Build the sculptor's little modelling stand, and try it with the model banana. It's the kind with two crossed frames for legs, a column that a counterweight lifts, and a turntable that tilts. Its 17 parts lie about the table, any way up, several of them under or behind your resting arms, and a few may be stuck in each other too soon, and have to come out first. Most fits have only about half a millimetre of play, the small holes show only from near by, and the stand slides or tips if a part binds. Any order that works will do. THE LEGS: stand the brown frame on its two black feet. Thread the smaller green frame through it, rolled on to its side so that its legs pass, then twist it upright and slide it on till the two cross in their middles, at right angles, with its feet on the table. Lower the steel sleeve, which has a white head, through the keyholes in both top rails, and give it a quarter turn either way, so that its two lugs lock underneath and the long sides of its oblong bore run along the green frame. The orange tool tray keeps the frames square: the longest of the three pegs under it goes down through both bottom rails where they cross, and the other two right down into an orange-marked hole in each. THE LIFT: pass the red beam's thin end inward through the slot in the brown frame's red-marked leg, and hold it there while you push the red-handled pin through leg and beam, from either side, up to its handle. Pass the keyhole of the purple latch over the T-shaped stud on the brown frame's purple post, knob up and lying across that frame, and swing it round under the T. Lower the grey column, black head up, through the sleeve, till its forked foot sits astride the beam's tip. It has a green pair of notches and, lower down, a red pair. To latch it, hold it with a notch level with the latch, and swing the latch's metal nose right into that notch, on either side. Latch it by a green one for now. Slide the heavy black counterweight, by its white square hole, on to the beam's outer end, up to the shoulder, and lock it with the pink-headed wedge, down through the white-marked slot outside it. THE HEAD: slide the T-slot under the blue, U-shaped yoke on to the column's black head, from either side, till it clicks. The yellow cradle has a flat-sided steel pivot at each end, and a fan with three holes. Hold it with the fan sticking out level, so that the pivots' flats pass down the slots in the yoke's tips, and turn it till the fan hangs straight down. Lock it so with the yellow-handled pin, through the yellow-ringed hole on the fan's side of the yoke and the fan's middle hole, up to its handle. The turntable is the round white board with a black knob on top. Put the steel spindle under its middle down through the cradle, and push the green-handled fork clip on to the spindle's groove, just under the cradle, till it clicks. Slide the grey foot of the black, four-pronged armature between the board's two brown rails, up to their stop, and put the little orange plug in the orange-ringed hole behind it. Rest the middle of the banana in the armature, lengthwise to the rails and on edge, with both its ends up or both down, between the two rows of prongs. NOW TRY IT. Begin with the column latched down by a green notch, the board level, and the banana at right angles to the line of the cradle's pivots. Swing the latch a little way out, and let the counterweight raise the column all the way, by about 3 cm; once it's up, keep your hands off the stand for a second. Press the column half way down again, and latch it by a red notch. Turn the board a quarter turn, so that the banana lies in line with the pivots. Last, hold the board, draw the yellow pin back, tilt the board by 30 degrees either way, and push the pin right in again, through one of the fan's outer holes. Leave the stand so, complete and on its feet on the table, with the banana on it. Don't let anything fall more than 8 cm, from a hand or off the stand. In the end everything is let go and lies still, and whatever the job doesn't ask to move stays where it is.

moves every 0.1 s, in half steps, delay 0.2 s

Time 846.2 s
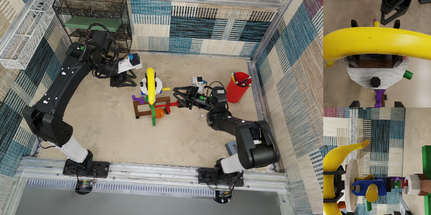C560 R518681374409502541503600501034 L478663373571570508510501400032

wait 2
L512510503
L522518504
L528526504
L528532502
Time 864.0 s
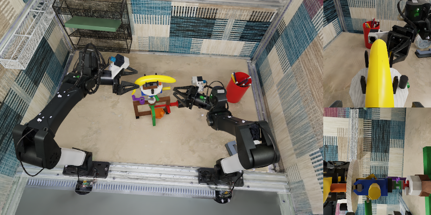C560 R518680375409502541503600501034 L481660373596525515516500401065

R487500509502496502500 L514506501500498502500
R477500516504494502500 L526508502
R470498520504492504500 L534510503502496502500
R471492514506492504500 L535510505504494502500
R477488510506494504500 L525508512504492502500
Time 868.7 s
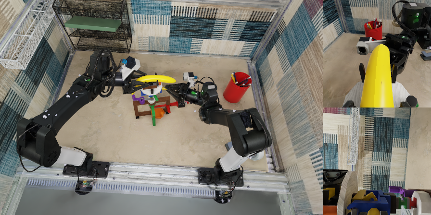C560 R509681380407499537501600504012 L490663374595525518518502402043

R496498498
R496498498
hold
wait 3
R506500502
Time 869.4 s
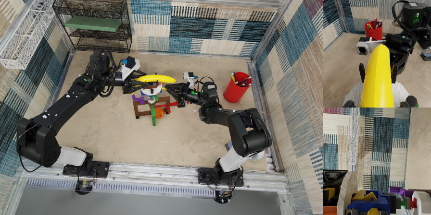C560 R509681380407500537501600503012 L489663374595525518518502402043

R514500505
R519500507
R525500506500500500490
R529500508
R533502509
R535502511
R539502513 L498500504
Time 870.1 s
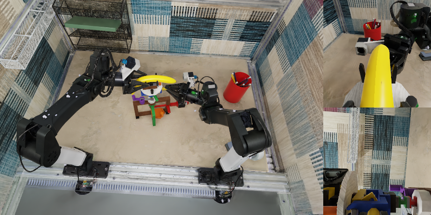C560 R509680379407500536501600503012 L490663374595525517517502402043

R541502515500506500490 L496500504
R541502515500506502490 L496500504
R537502513500508502490 L496500504
R531502512500506500490 L498500504
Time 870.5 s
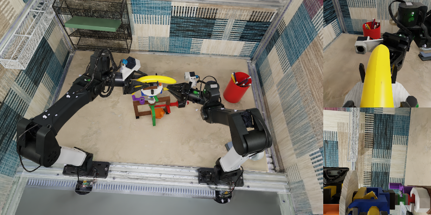C560 R512680380406500534501600503012 L490663374595525517517502401043

R527502512500506500490
R525502512500508500490
R525502510500508500490
R525502510500508500490
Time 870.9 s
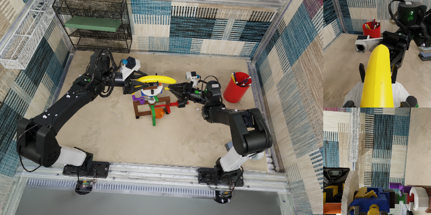C560 R513680380406500534501600503012 L490663374595525517517502401043

R521502508500506500490
R514502505
R506506500
R502506498
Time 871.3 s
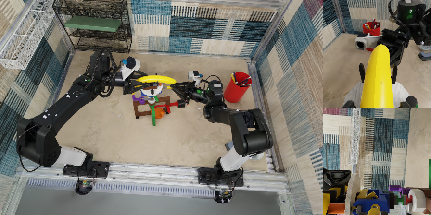C560 R515680381407499537501600504012 L490663374595525517517502401043

R500506498
R500506498
R500504498
R500504498
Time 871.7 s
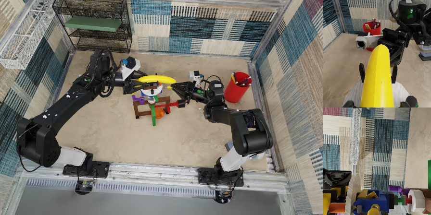C560 R516680381407499537501600504012 L490663374595525517517502402043

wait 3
L498498500496496498490
L498498500494492498490
L496500506486494497490
L493500511480494496490
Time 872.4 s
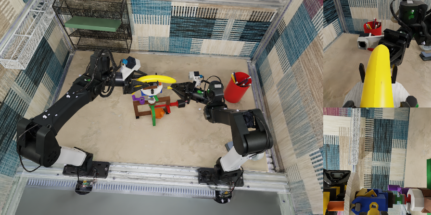C560 R516680381407500537501600503012 L490663374595525518518501402043

L493500511473498494490
L495502512469500494490
L495502512467500493490
L495502508467502493490
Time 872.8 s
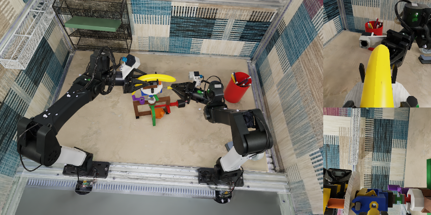C560 R516680381407500537501600503012 L490663375595525518521493402043

L494504506465502493490
L495504508465502495490
L495504508465502495490
L495506508465502495490
